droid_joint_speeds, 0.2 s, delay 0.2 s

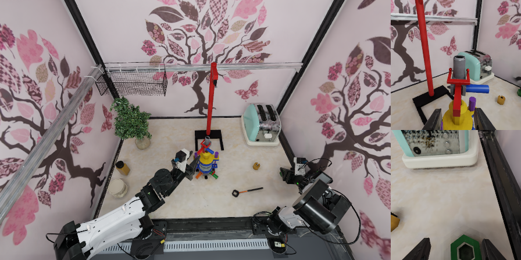R joints -53 79 21 8 -45 -32, 259 -456 68, 85 4 -53, -2 -99 -11, 56. L joints -53 47 28 20 -14 0, 229 64 296, 78 -63 2, -63 -78 0, 34. Camera -127 63 894, 65 -1 -76, -3 -100 -1

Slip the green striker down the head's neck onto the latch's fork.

[-0.14, 0.19, -0.06, 0.14, -0.07, -0.07, 0.35, 0.00, 0.00, 0.00, 0.00, 0.00, 0.00, 0.60]
